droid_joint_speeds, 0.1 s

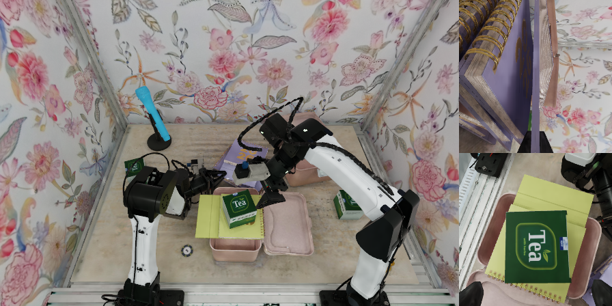R joints 38 106 112 -84 -33 -67, 240 1 258, -20 54 -82, 95 32 -1, 92. L joints -11 127 44 77 46 -86, 421 91 82, 52 -85 -8, 5 -6 100, 5. Camera -128 67 886, 63 0 -78, 0 -100 0

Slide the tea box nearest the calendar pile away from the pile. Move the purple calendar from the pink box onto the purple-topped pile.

[0.00, 0.00, 0.00, 0.00, 0.00, 0.00, 0.00, 0.00, 0.04, 0.03, 0.00, -0.01, 0.00, 0.53]
